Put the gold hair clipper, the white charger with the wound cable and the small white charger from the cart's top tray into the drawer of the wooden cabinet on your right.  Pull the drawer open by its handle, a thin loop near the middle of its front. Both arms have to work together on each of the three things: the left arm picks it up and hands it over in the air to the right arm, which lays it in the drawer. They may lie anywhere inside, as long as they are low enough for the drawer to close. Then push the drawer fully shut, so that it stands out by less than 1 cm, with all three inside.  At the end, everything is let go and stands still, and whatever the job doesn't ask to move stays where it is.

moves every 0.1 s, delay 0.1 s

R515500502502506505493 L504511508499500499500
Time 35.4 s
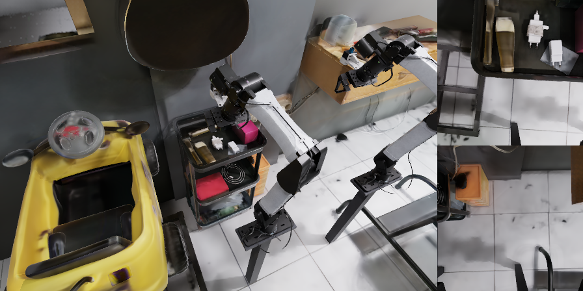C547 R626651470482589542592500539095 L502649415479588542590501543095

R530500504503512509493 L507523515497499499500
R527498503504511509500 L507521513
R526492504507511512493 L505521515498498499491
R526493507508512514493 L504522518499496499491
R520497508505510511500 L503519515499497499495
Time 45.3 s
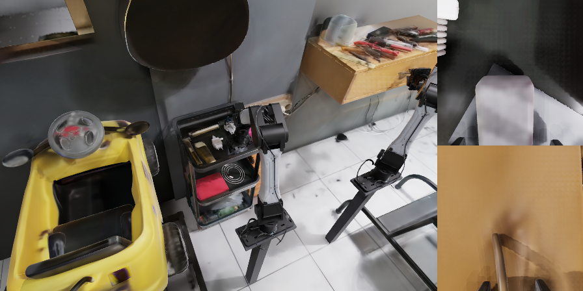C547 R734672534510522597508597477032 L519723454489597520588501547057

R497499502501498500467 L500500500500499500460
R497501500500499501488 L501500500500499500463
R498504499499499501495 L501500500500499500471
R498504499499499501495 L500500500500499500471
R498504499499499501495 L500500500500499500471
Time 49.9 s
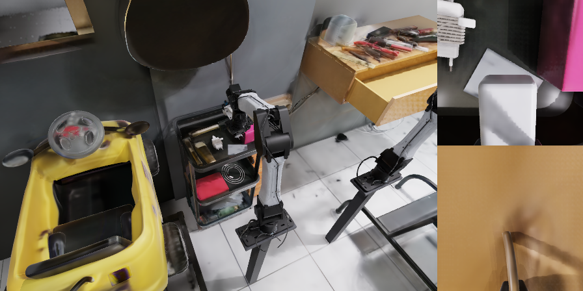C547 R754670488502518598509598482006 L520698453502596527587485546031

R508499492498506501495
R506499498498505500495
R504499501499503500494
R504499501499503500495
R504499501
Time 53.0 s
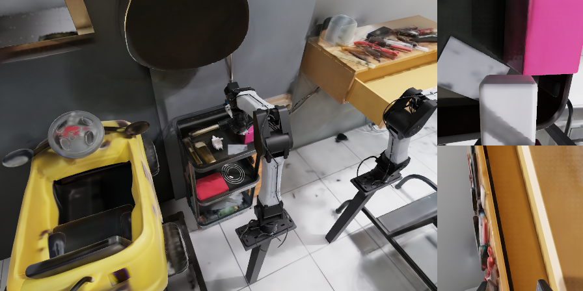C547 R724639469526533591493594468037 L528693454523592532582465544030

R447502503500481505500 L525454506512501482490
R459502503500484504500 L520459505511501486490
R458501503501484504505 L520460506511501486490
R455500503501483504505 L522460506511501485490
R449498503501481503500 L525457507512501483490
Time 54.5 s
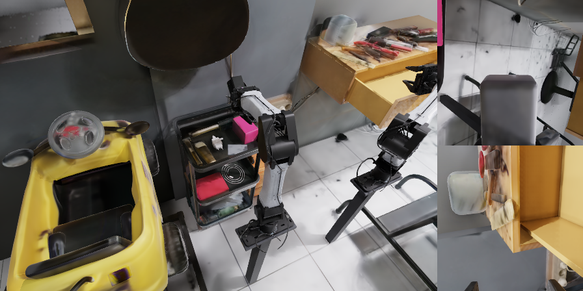C547 R674633470473530591512595472049 L548674460561561550551421534030

R465507502500486507507 L529463508515503484490
R461509504499483507500 L532463508515504483490
R461509504500484507500 L535461508516504481490
R461508505500484506500 L535457510517504480490
R466509506500486506500 L532457508517503482490
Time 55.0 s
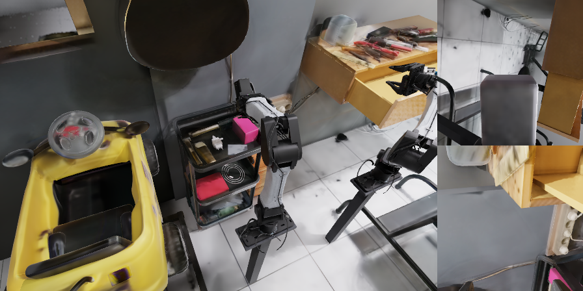C547 R657635469452527583515596477055 L558670463571545555535411528030

R467509507501486506500 L533454509518504481490
R466511508501485506500 L534451509519503480490
R470510507501486506500 L531453508519504482490
R468510508502486506500 L531451507519504481490
R466510507503485506500 L532448507521503480490
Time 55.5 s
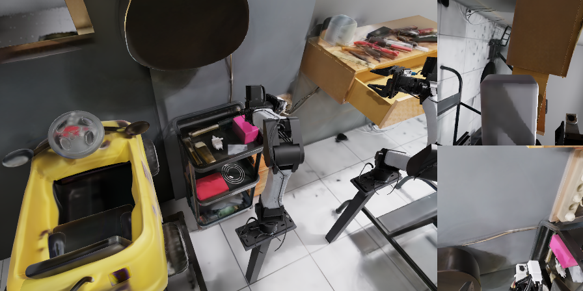C547 R642638470433523571514597481055 L569665466578523559514403520030

R468510506502486506500 L528453505519503483490
R468508507502486506500 L519463503515503488490
R465508508503485506500 L508469503512501493490
R467510508502485505500 L503475501510500497490
R466512508502485505500 L502482500508500498490
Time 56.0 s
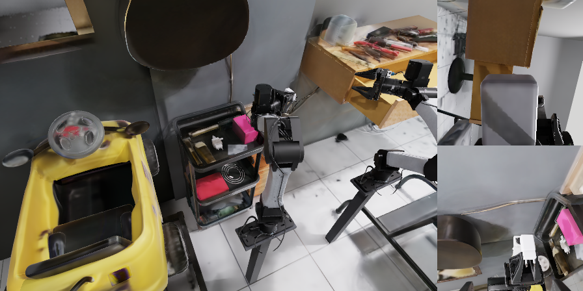C547 R627642469417517554512598487055 L575657468581505558500400509030

R464511507503484506500 L502486499507500499490
R466510505503485506500 L502487499506501500490
R464510504503484506500 L502490499505501500490
R462509503504482506500 L502492499504501500490
R465508500504483506500 L502493499503500500490
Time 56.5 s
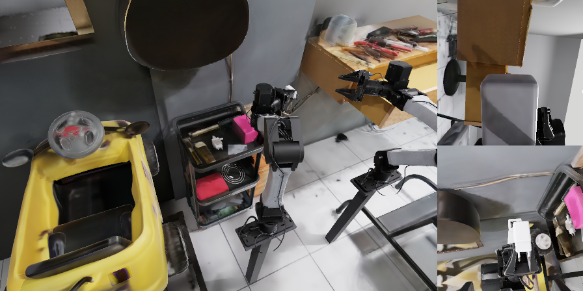C547 R613647472408512536509599490055 L575655468581502559499400504030

R464509499504482506500 L502496499
R465507497504482506500 L501498500
R466508497504482506500
R477507497503487504500
R482504496503489504500
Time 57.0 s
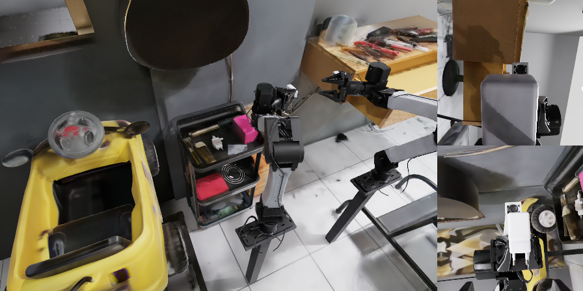C547 R599650473402507518506600494055 L576654468581501558499400503030

R483503494503489504500
R482506495502489503500
R484507496501490503500
R487505497501491502500
R489503497501492502500
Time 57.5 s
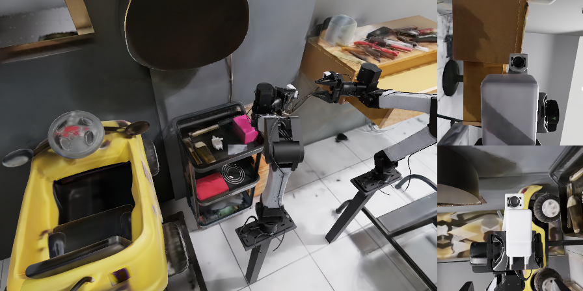C547 R594652472400503509503600497055 L576654468581501558499400503030

R489502497501492502500
R489501497501493502500
R489501497501493502500
R492501497501494502500
R495501498501495501500
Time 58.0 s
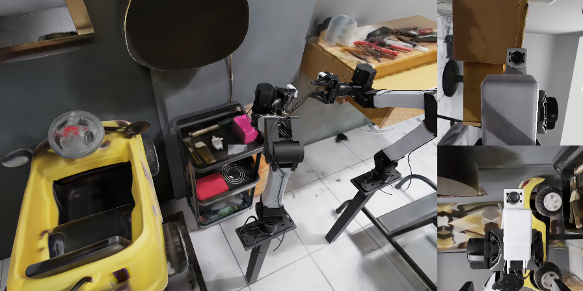C547 R590653472400502503502600498055 L576654468581501558499400503030

R497500498500496501500
R497501498500497501500
R498502498500497501500
R498503498
R498503498
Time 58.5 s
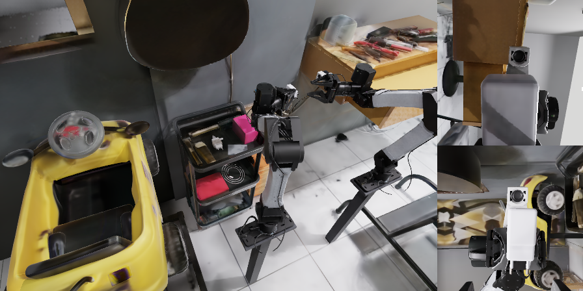C547 R590652472400500501500600499055 L576654468581501558499400503030

R499503498
R499502499
hold
R500502500
hold
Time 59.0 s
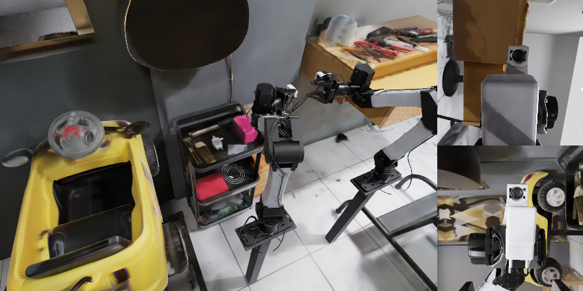C547 R590652471400500500500600499055 L576654468581501558499400503030

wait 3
R488504508
R477506516
R469507522499501499500
R477500520
R480494513503503501500
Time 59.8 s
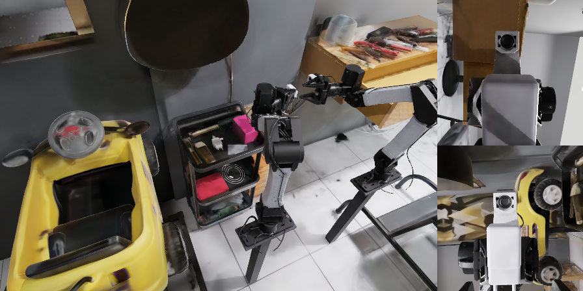C547 R582657475400503497503600495055 L576654468581501558499400503030

R482491508504503502500
R481493506503503501500
R483495506502503501500
R486495507502503501500
R488495508502503501500
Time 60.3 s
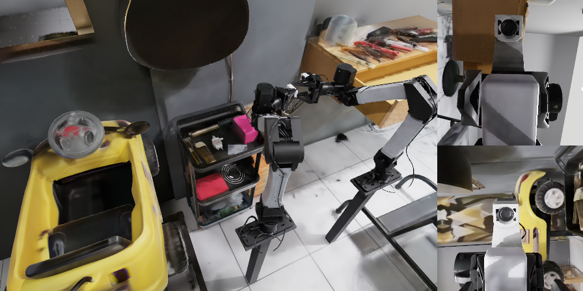C547 R575656475400502497502600496055 L576654468581501558499400503030

R489495507502503501500
R490495507502503501500
R490494506502503501500
R491495506502503501500
R494495506502502501500
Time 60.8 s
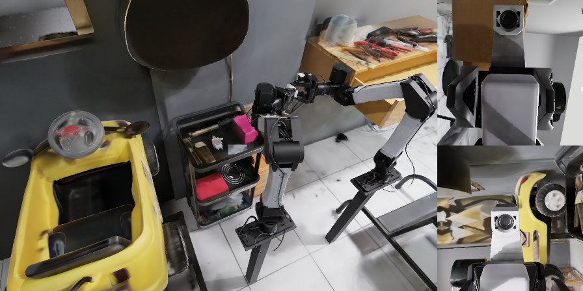C547 R571656476400502498502600496055 L576654468581501558499400503030

R496496506502502501500
R498495506502502501500
R498495506502502501500
R499494505502502501500
R499494505502502501500
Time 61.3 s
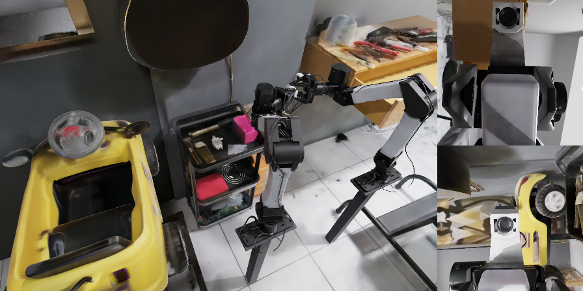C547 R571656476400502498502600496055 L576654468581501558499400503030

R499496504
R499498503
R500500502
hold
hold
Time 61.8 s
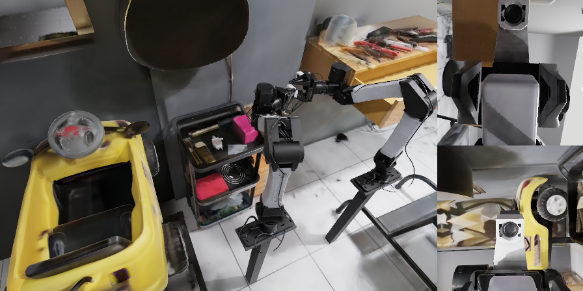C547 R570655477400502499502600497055 L576654468581501558499400503030

hold
R500500500501500500460
R500500500501500500460
R500500500501500500464
R500500500500500500470
R500500500500500500470
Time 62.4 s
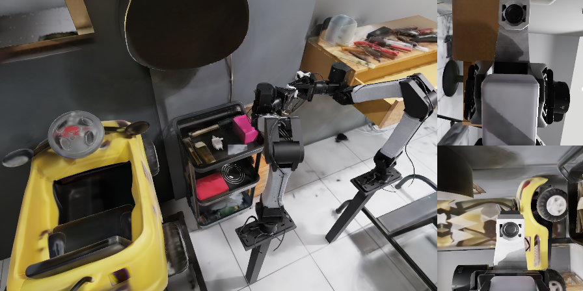C547 R570655477400502499502600498031 L576654468581501558499400503030

R500500500500500500470
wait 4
L500500499500500500520
L500500500500500500520
L500499500500500500518
hold
hold
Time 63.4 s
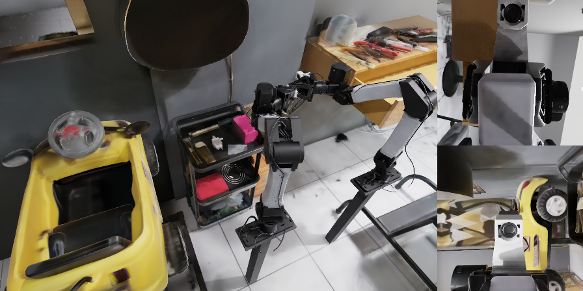C547 R570655477400502499502600498031 L576654468581501558499400503049

hold
L497501498
L494501495
R509500503 L483502487499501501500
R518500506 L471505480
R517500505 L474509481497501502500
R528499503499503496490 L474517482494502507500
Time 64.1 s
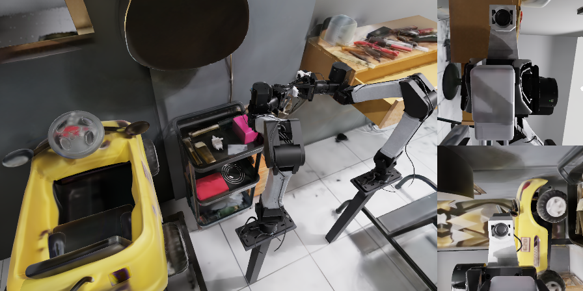C547 R573655480400501501501600498031 L568650465579500561501400500049

R537497496499505492490 L475524484491504512500
R533497493499504492490 L482524487491504510500
R537498490498506489490 L477524490491503513500
R538506489495508484490 L478529489489504515500
R533510490494508485490 L481526490490505514500
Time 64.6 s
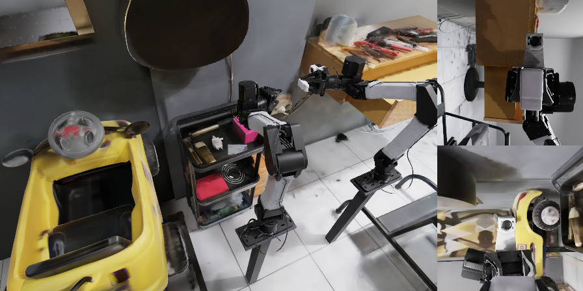C547 R585651479401510509510600500031 L558653462578516561517402504049

R538505491495510484490 L476533489488504515500
R540503491496512482490 L475544488484504515500
R536504493495510484490 L479542489484503512500
R539503491496511483490 L476541488484502514500
R542506489494512482490 L475540486484502516500
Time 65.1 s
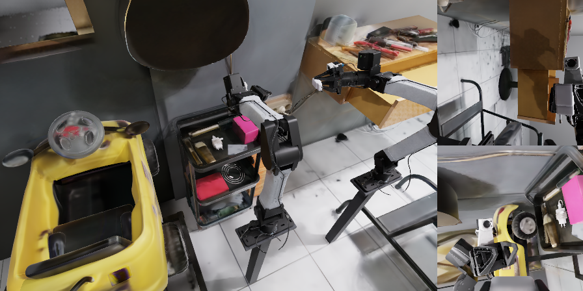C547 R598647478406526523526597497031 L548658461573536558537408510049

R537508489494511484490 L477534489486502514500
R540504487495511483490 L474535488485502515505
R543504486495512482490 L472537487484502516505
R538504488495510485490 L476534488486501513500
R540504486495511484490 L474536487486501514500
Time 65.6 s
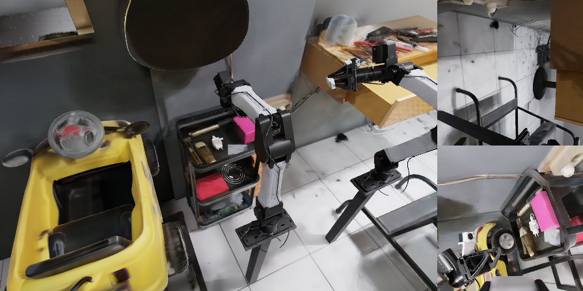C547 R613645477418543538542590489031 L536664460562556554558420517053

R542505484494512483490 L473537487485501515500
R537505486494510485490 L476532491487501513500
R540503485495511484490 L474535491486500514500
R543503483494512483490 L473539490485500516500
R538504485494510485490 L476535491486500513500
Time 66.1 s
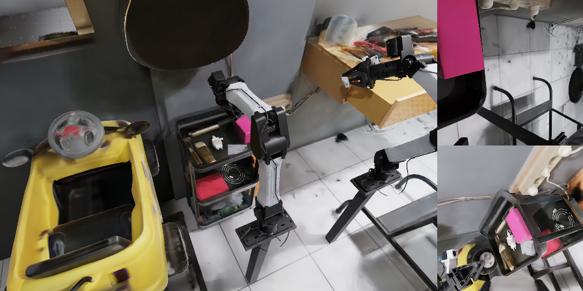C547 R627643476434557548555581480031 L527671458549573548573436522053

R539503484494511484490 L473539492486499514500
R542505483494512483490 L471542492486499516500
R536506485494510486490 L476537492487499513500
R537506487494512484490 L474541494487499515500
R539507488493513483490 L471545495487499518500
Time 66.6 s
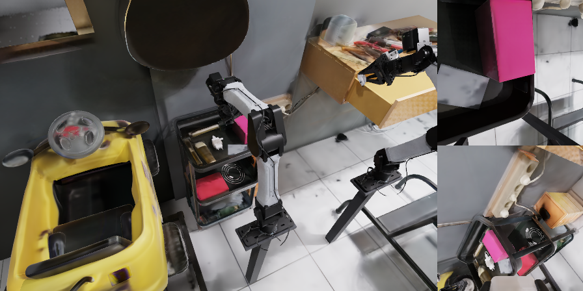C547 R640640474452568556565570470031 L518680457532585541585455528053

R532507489493511486490 L477541496489499514500
R533507491494512485490 L476546495487499515500
R534509491493513484490 L475551494486499516500
R529508493494511486490 L480547494487500513500
R531507495495513485490 L481549493487500514500
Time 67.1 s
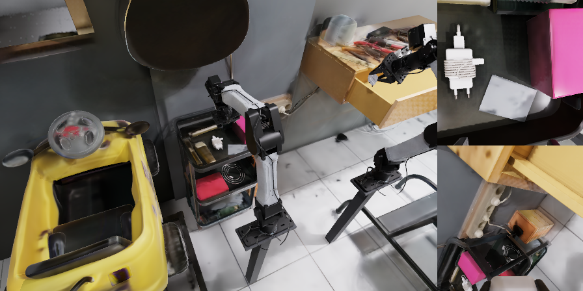C547 R651639474474576560571557459031 L508690457511593535592477532053

R533508497494515483490 L479549494487500516500
R536508500495518480490 L480549495488500515500
R536508502495520479490 L483547495488500513500
R536509502495521479490 L489541495490500508500
R538507503496522478490 L494534495492500504500
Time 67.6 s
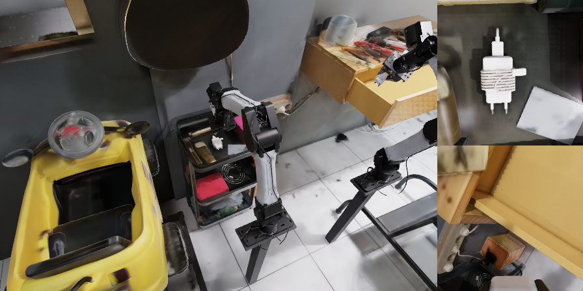C547 R662640477502580560574539445031 L501700458494596528595497532053

R539506503496522478490 L499531494493500501500
R539505502497522478490 L502531493493499499500
R539504502497523478490 L503533493493499498500
R538503502497523477490 L504534493493500498500
R536503501497521478490 L505533492493500498500
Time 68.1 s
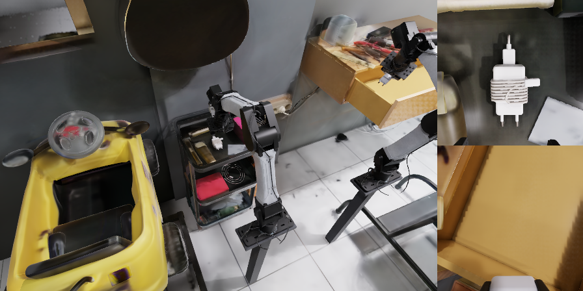C547 R673642482536577553567519428031 L499703459491595528595500532053

R533501499498519480490 L505531492493500497500
R530499496499517482490 L505529492493500497500
R522500493499512487490 L505527492493500497500
R519502493498511488490 L506527491493499497500
R517503494497509490490 L506527490492499497500
